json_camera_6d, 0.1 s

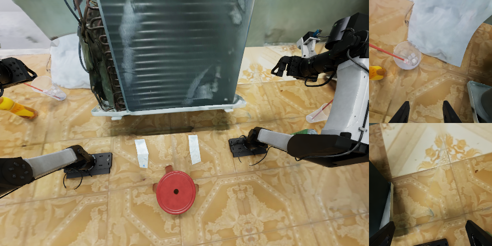R 403 -199 546, -5 -15 99, 99 15 7, 95. L -549 -161 473, -25 -21 94, 92 -35 17, 43. Camera 696, 7 -33 -94
{"right": {"position": [0.403, -0.199, 0.546], "rotation": [0.155, -0.978, -0.138, 0.987, 0.146, 0.071], "gripper": 0.095}, "left": {"position": [-0.549, -0.161, 0.473], "rotation": [-0.297, -0.912, -0.284, 0.921, -0.352, 0.166], "gripper": 0.043}}

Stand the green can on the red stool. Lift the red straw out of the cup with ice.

{"right": {"position": [0.428, -0.167, 0.553], "rotation": [0.310, -0.935, -0.172, 0.950, 0.313, 0.009], "gripper": 0.095}, "left": {"position": [-0.594, -0.169, 0.483], "rotation": [-0.401, -0.783, -0.476, 0.826, -0.534, 0.181], "gripper": 0.042}}
